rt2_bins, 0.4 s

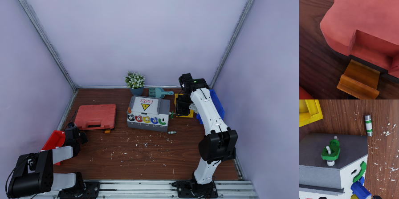R 343 -222 224, 16 14 -98, -98 15 -13, 46. L 290 394 19, 64 32 -70, 45 -89 1, 0. Camera -117 -69 877, 64 1 -77, 0 -100 -1

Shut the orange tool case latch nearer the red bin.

0 128 128 128 128 128 128 125 140 128 136 127 128 126 255
